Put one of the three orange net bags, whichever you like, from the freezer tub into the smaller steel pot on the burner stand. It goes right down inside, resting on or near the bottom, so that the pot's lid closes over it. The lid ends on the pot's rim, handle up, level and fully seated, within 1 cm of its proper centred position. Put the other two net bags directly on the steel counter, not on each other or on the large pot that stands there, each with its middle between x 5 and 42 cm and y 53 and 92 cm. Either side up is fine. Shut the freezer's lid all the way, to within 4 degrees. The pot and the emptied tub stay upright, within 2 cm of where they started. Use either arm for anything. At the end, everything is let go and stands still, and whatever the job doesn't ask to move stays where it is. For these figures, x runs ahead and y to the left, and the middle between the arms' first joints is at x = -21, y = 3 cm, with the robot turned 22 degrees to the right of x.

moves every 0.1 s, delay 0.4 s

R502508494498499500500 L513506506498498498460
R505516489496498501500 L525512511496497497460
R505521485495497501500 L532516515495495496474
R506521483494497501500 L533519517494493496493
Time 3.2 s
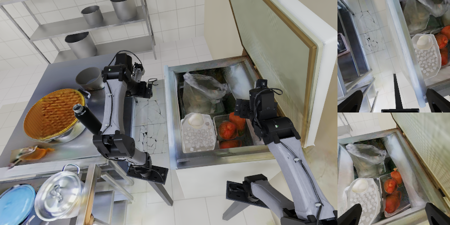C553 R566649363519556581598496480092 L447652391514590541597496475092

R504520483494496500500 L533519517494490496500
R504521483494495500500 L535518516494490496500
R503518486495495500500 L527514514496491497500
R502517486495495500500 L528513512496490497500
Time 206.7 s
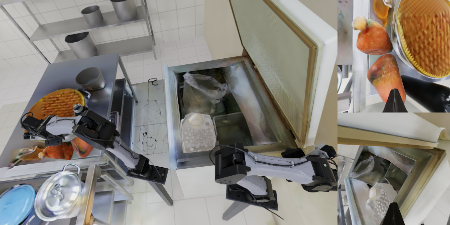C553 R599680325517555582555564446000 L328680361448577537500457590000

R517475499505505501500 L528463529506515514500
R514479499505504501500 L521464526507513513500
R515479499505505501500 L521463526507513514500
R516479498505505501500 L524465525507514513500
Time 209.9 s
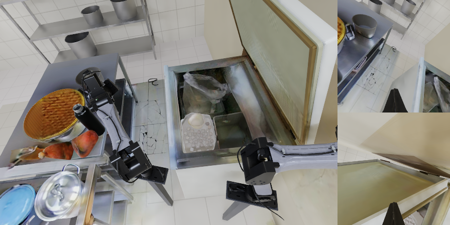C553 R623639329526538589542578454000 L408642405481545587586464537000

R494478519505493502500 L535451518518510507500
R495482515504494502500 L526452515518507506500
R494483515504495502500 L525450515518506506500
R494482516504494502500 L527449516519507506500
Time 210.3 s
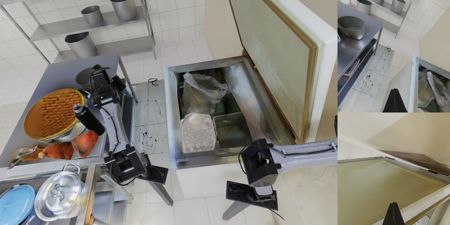C553 R621635334521536591543580459000 L419640409489543590590466527000

R493479519505493502500 L535447519519509505500
R495481515504494502500 L525452517518507504500
R495482515504495502500 L526454518517507504500
R495481516504494502500 L528456519518507504500
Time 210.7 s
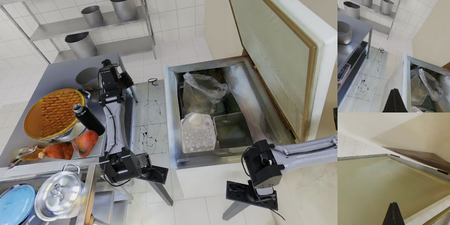C553 R619631339515534593544582463000 L430635413498537593594468515000

R493480519505493502500 L537453521519510504500
R496482515504494501500 L529455517518508502500
R494487511504496500500 L527453517518507502500
R492489508504497499500 L530451517519507501500
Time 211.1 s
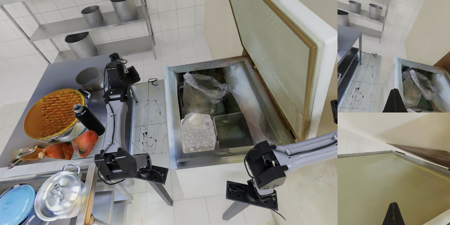C553 R616627343508532595544584468000 L441631417506531595596471503000

R489491508503497498500 L538450519520510501500
R489492507503497497500 L530454515518508500500
R488495504503498497500 L529454515518507500500
R488498502503498497500 L532452514519508500500
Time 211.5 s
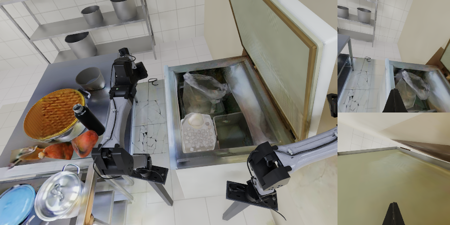C553 R614624347503530595542586472000 L452627421515526595596473492000

R486500502503498498500 L539450516520510499500
R488498502502498498500 L531455513519508499500
R482499502502496500500 L531455513519509498500
R475500502502495503500 L534453513519510498500
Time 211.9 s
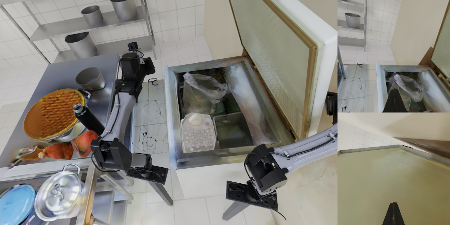C553 R611623348502529596542587473000 L463623425525520595595476480000

R470501502502494504500 L542450514520512497500
R469500502502493504500 L535454510518511497500
R463501501502492505500 L536455509518511497500
R458502501502491506500 L538454509519512496500
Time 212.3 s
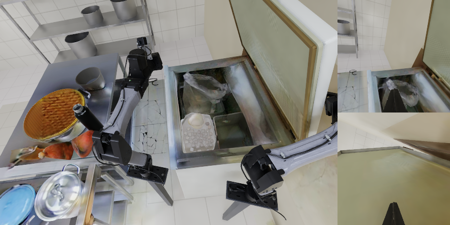C553 R611623348503527596544586474000 L472621429532514594593479471000

R453503501502490507500 L546452510520515496500
R451504501502489508500 L538457507518513496500
R448506501501489508500 L538457507517514497500
R446507501501488507500 L540455506518514496500
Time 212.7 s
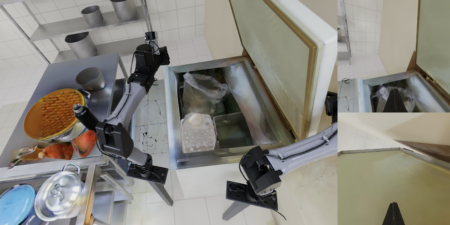C553 R612623348505526596546585475000 L484616434540507591590482461000

R444508501501488506500 L547452507519516496500
R446508501501488506500 L539460504517514496500
R448508501501489505500 L539462504516514497500
R450508501501489505500 L540461504517514497500
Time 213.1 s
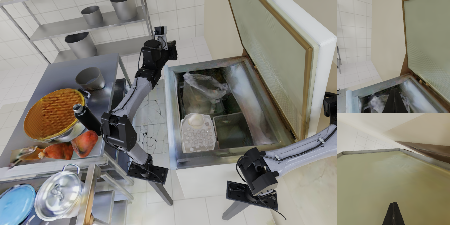C553 R610623347506526597546585475000 L495612438550500587586485451000

R452508501502489504500 L546457505518516497500
R456506502502489504500 L538464502516514497500
R459505502502490503500 L534468501515513497500
R462504502502490503500 L530469500514512497500
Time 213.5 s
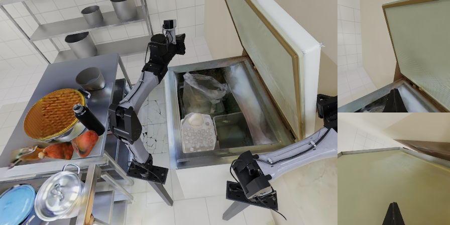C553 R606625347506526596548584475000 L505608441558495581581488442000

R464504502502491502500 L530467500514512496500
R466503502502491502500 L528470499513511496500
R468502502502491502500 L524474498512510497500
R470501502502491502500 L520476497511509497500
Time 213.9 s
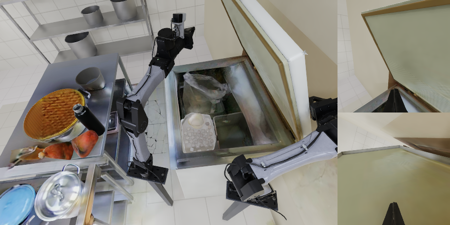C553 R602627347505526596549584475000 L517603444567488574574494433000

R471501502502492502500 L517477496510508497500
R472501502502492502500 L515479496509508497500
R472501502502492502500 L512482496508507497500
R471502502502492502500 L510485496507506497500
